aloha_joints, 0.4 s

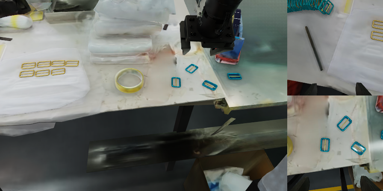R joints 13 96 80 -55 3 11, 371 -159 148, 33 2 -95, 1 -100 -1, 69. L joints 35 66 41 -26 5 10, 263 401 128, 56 29 -78, 41 -91 -5, 52. Camera -74 -12 484, 66 -2 -75, 0 -100 3
[0.615, 1.157, 0.723, -0.461, 0.081, 0.181, 0.56, 0.220, 1.671, 1.393, -0.962, 0.056, 0.196, 0.75]

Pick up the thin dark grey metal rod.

[0.596, 1.289, 0.448, 0.016, -0.138, -0.134, 0.32, 0.292, 1.966, 1.467, -0.884, 0.072, 0.341, 0.53]
